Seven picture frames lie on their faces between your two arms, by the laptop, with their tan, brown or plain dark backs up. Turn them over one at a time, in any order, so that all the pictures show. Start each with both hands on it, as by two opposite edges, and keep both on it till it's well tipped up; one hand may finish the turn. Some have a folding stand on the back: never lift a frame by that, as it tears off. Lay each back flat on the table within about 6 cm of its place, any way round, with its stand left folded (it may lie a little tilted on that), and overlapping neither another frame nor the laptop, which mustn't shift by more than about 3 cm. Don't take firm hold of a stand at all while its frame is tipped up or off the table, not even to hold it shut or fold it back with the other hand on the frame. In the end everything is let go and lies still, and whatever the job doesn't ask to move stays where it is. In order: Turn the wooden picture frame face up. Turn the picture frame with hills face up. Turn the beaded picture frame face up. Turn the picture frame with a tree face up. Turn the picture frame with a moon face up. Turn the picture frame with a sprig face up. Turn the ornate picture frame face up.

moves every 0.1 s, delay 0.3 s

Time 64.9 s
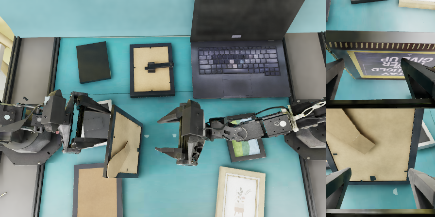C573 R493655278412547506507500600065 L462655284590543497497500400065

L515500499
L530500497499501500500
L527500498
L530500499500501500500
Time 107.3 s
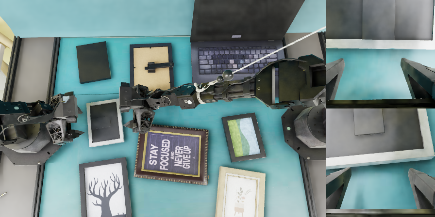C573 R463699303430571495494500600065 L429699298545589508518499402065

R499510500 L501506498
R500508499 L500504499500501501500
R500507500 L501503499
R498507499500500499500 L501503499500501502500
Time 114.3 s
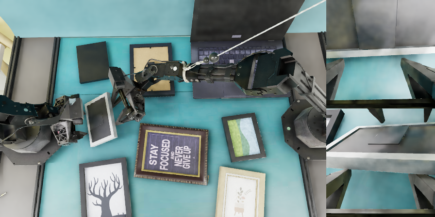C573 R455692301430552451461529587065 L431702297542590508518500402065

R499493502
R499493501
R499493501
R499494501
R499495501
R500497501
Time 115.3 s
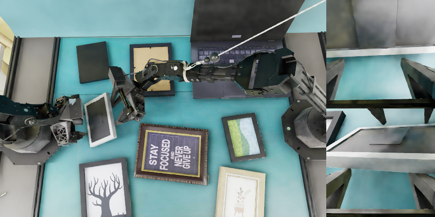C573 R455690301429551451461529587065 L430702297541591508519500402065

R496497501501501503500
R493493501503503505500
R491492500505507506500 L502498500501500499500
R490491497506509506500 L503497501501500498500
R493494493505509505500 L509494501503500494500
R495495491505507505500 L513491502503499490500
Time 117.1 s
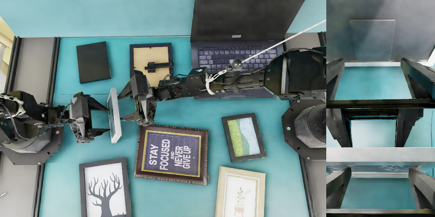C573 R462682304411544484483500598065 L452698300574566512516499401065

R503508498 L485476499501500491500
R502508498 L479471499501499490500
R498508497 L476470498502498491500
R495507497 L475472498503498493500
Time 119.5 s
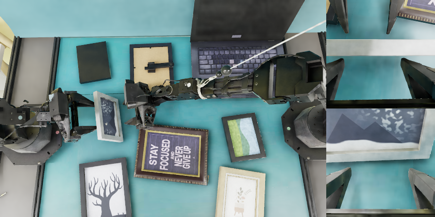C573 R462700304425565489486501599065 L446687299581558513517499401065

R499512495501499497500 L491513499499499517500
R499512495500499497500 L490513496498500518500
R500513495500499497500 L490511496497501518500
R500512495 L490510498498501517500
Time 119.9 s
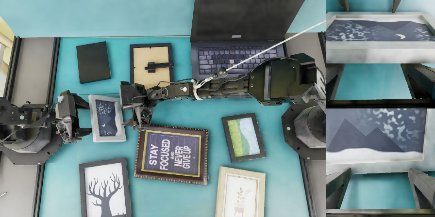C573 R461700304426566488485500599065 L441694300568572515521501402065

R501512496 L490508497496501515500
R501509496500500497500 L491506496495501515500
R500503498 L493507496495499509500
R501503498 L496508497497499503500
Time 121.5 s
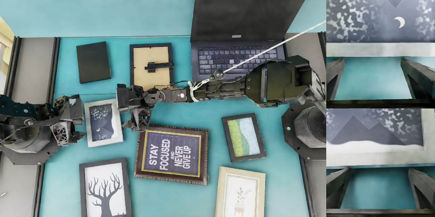C573 R460703304429569489485500599065 L430702297541591509519501402065

R503501500 L499500498
R503502499 L500499498
R503502499
R503502499
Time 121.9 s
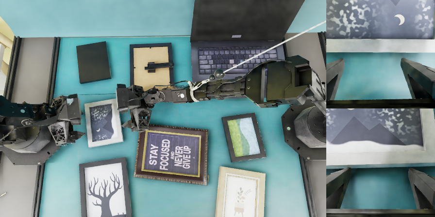C573 R460703304429569489485499599065 L429701297541591509519501402065

R503501500
R503501500
R502501499
R502501500
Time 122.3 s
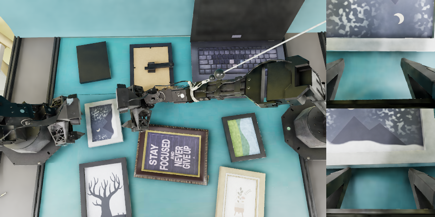C573 R460703304429569489485499599065 L429701297541591508519501402065

R502501500
R502501499
R502501500
R502502500
R502502500
hold
R502502500
hold
R504493500 L499494500499501499500
R506485501 L497487500
R507474502499500502500 L497477501
R505464504500500504500 L496470501499499499500
R495452520500503507500 L505468517499502504500
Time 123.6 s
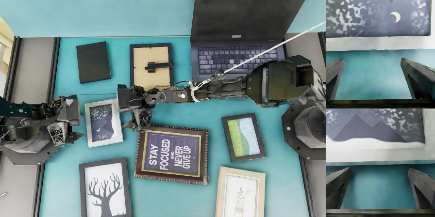C573 R461703303430570489484500599065 L428700296541591507517500401065

R485443536501506509500 L513468534498503509500
R483454546501509507500 L513479544496501509500
R483463552502510506500 L509490543494502507500
R486471546503509506500 L506496537494501505500
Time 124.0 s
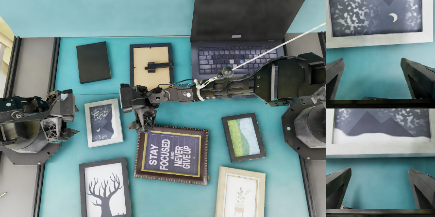C573 R464698302431571486483503599065 L428690299539592505512500401065

R487478542503508505500 L503497537494501501500
R487484541502508504500 L500497538493503499500
R488486542502508504500 L498497540493502497500
R489486544502509504500 L495497540494503495500
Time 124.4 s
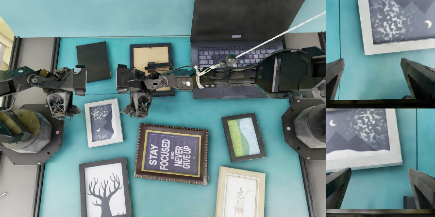C573 R461691314428569493493503600065 L431687313530595499507496400065

R489485544502509504500 L493497540496504492500
R489484543502508504500 L491497539496503491500
R491486543503508504500 L489498539497502490500
R491489543503509504500 L487498539499503488500
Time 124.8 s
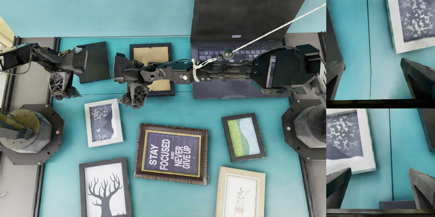C573 R458691324428569499502503600065 L429687329534593489498489401065

R492489542503509504500 L485498537500503488500
R492493540503508504500 L482503535501501488500
R493495540503508505500 L480508533501501488500
R493497539503508505500 L480509531502500489500
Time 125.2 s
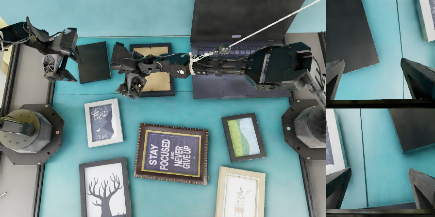C573 R456692333428569504509503600065 L425687341543589486491489401065

R494491531503506505500 L487505519501499493500
R495489528503506504500 L489506515501499494500
R494487526503505504500 L490507513502500494500
R494488526503505505500 L487507513501498494500
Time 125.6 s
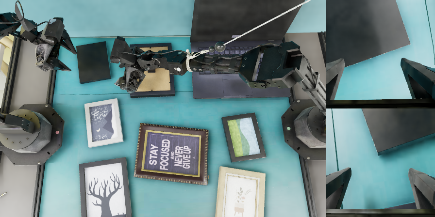C573 R456696341429569510516502599065 L418691351553584486486492401065

R495488525503505505500 L488505511501498495500
R496486525503505505500 L491503509501498496500
R496485523503504505500 L493502507501499496500
R495484521503503505500 L494501506501499496500
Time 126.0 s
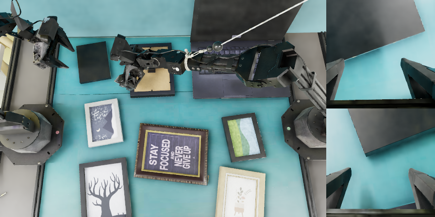C573 R455699344429569513519502598065 L414694356557581487485495401065

R495484521503503505500 L494501505501498496500
R495484521503503505500 L494501505501498497500
R495483521503504505500 L494501505501498497500
R495483521503504504500 L495500505501499497500
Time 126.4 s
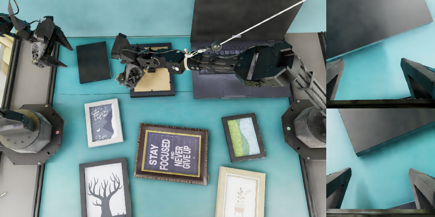C573 R455700347429569514521501598065 L412697358560579488484497401065

R495482519503503505500 L496498503
R496483517503502505500 L498496502
R496483517502502504500 L499495501
R497484517502502504500 L499496500
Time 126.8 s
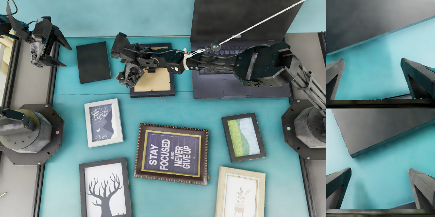C573 R455701348429569516523501597065 L410698359562578489484498401065

R497483516503502504500 L499496501
R496482517503502504500 L499496500
R497485514502501503500 L499497500
R497487508501501503500 L500498500
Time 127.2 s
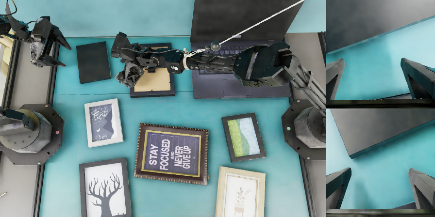C573 R455701349429569516523502597065 L410698360562578489485498401065

R499493503 L500498500
R498495500 L500498500
R498495499
R499496498
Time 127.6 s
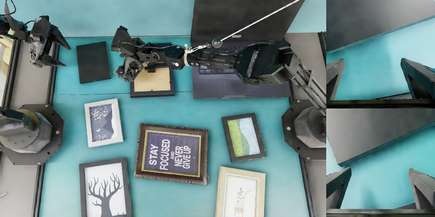C573 R454698353428567518525501597065 L410698360563577489485498401065

R499496498
R499497499
R499496499
R499497499
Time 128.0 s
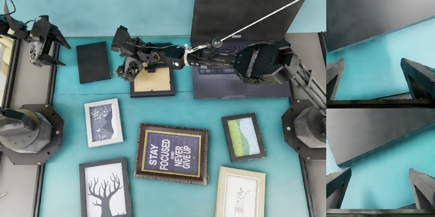C573 R454698353427566518525501597065 L410697360563577490485499401065

R499497499
R499497499
R499497499
R500498500
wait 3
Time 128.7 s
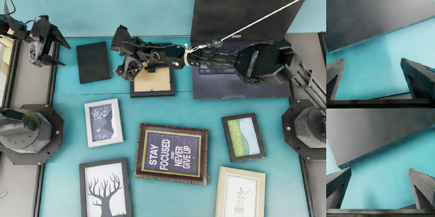C573 R454697353427566519525500597065 L410697360563577490485499401065

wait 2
R502508500500500499500 L502506501500500501500
R504513501500500498500 L505510501500500502500
R504514500 L506512500
R504518501 L506513499499500502500
R504521499499500497500 L505513498
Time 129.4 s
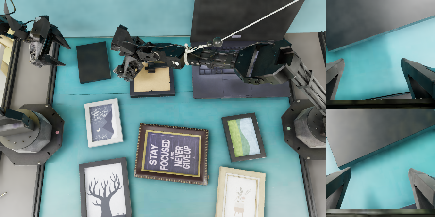C573 R454696353427566519525500597065 L409698360562578490486499401065

R504523500498500496500 L504513498
R503526499498500496500 L504512497499501501500
R503524500498500496500 L504510496
R502522501499501497500 L505510497
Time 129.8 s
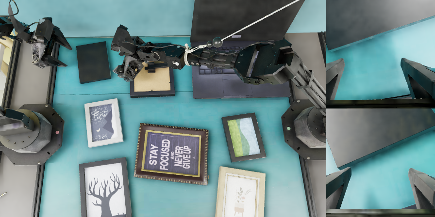C573 R454697353427565519525500597065 L410701361560579492487500401065

R501522501499501497500 L505510497499501501500
R501519501 L505509496
R501517499 L505506497
R501515498 L504505497
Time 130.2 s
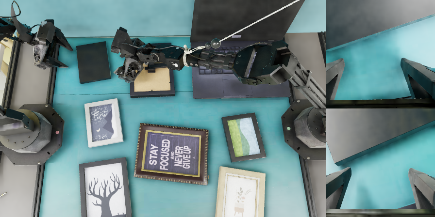C573 R454700353428567519525499597065 L410703361559580492487500401065

R502516499 L504505497
R502517499 L503504497
R501515499 L503505497
R501512499 L503504497
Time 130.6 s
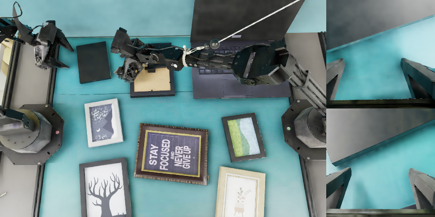C573 R454701353428567519525499597065 L410703361559580493487500401065

R501507499 L503504497
R502507499 L503504497
R502507499 L503504497
R502507499 L503504497
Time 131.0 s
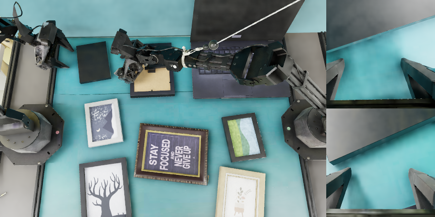C573 R454703353429568519525500597065 L411703361559580492487500401065

R502507499 L503504497
R502507499 L503504497
R502506499 L503504497
R502506499 L502504497
R503507498 L503504497
R503507499 L503504497
R503507498 L502504498
R503507498 L503504497
R502506499 L503504497
R502505499 L502504497
R503507498 L503504497
R504504498 L505501497
R506501498 L507497496
R504500498 L510497496
R504501498 L512497497
R503500499 L513498497
R502500499 L513498498
R502500499 L514497498
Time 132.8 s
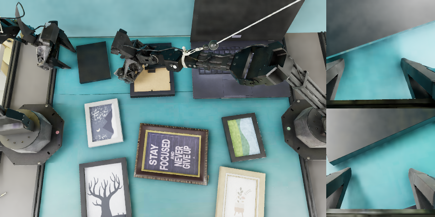C573 R454702353429568519525500597065 L413703360559580491486499401065

R503501499 L513498497
R502501499 L514498498
R502501499 L514498498
R501501499 L514498498
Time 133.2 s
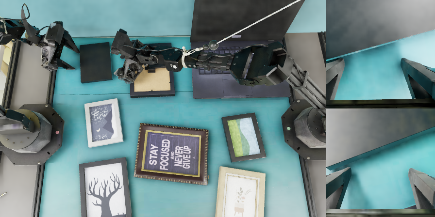C573 R454702353429568519525500597065 L417703359559580490486499401065

R501501499 L512497498
L509498499
L508497499
L508497499
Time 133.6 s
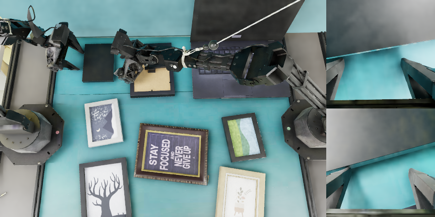C573 R454703353429568519525500597065 L421703358559580491486499401065

L507497499
L507498499
R499501499 L506497500
R497501498 L507497499
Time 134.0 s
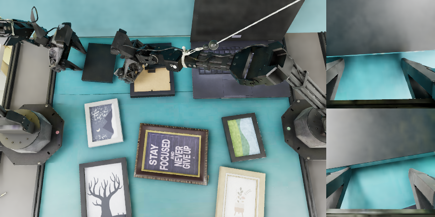C573 R454703353429568519525500597065 L423703358559580491486499401065

R497501498500500501500 L507497499
R497501497 L507497499
R497501497 L507497499
R497501498 L507497498
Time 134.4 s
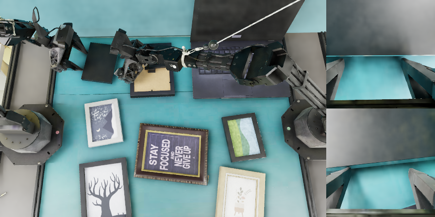C573 R454703353430569518525500597065 L424703358559580491486499401065

R497501498 L507497498
R497501498 L507497499
R497501498 L507498498
R497501497 L507498498
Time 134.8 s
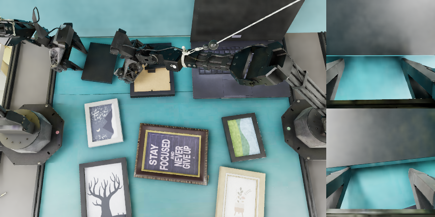C573 R454703353430569518525500597065 L424703358558581491486499401065

R497501498 L507498498
R497501497 L507498498
R497501498 L507498498
R497501498 L507497498
R497501498 L507497498
R497501497 L507498498
R497501498 L507498498
R497501497 L507497498
R495498497500500503500 L509497498
R495495498501500504500 L510495498
R494491497495500503500 L510496497
R494486497489500502500 L510496497
R492484497482500502500 L510496497
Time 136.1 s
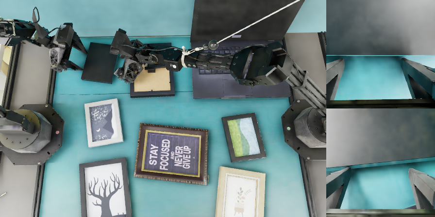C573 R454703353429568518525500597065 L424703358558581492487499401065

R490481495479500503500 L510496497
R489480496479499505500 L509496497
R488480497481497506500 L510496497
R488481498489491507500 L509496497
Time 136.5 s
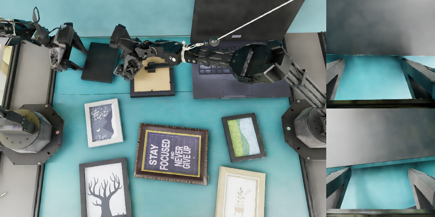C573 R453701353430572506524516596065 L424703358558581492487500401065

R489482500496487509500 L508496498
R493480501500487511500 L507497497
R496477501501489511500 L507497497
R497475502502491510500 L505497498
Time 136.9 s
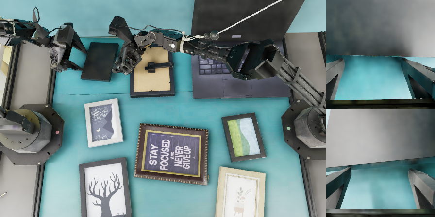C573 R452699353429570489516532593065 L424704358558581492487500401065

R495476502503491512500 L503498499
R493477503503490514500 L501498499
R489476504503494514500
R487475502502499512500 L501499499
